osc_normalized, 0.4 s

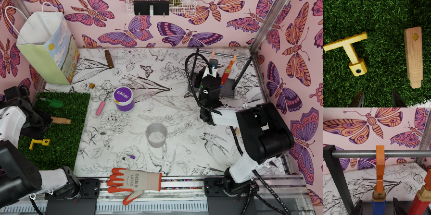R 454 -243 178, 97 -23 -13, -23 -97 1, 36. L 214 434 91, 11 16 -98, 95 -31 6, 36. Camera -93 -21 849, 47 -2 -88, -2 -100 2

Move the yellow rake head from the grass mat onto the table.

[0.000, 0.003, -0.001, 0.008, 0.001, 0.004, 0.21, -0.033, 0.107, -0.032, 0.045, -0.005, 0.173, 0.23]
